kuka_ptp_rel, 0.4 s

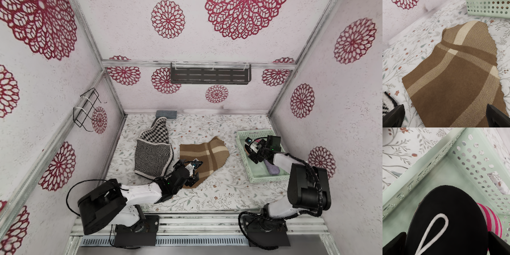R joints -11 90 43 -4 -12 -57, 381 -340 79, 65 8 -76, 61 -64 46, 92. L joints -56 77 23 22 -23 9, 250 54 110, 77 -43 -47, -61 -72 -34, 92. Camera -131 63 902, 64 -1 -77, 0 -100 2

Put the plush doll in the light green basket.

R: PTP_REL {A1 -1.06, A2 -9.55, A3 2.11, A4 -11.90, A5 -0.74, A6 -0.88}
R: GRIP(93.0)
L: GRIP(93.0)
